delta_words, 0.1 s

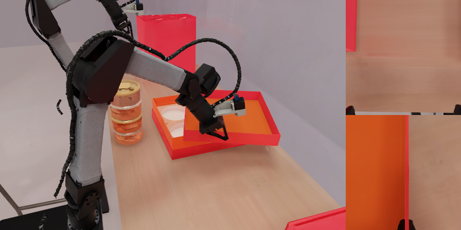R 163 467 608, 64 76 -6, -9 0 -100, 3. L -190 288 1106, 44 89 14, 30 0 -95, 92. Camera 586, 0 54 84, 100 -1 0

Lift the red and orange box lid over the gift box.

R right 5 up 3 away 11 tipaway 3 tipright 2 close 3 L right 0 open 1
